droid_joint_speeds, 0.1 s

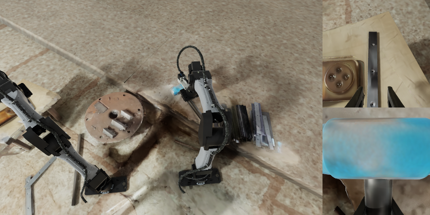R joints -1 97 87 -63 -8 -23, 375 -211 163, 29 13 -95, 40 -92 -1, 26. L joints 44 118 124 -53 4 4, 398 605 261, 54 44 -72, 63 -78 0, 32. Camera -182 -45 940, 55 -3 -84, -8 -100 -2

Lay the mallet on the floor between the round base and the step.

[0.65, 0.04, 0.06, 0.04, 0.31, 0.97, 1.00, 0.00, 0.00, 0.00, 0.00, 0.00, 0.00, 0.66]
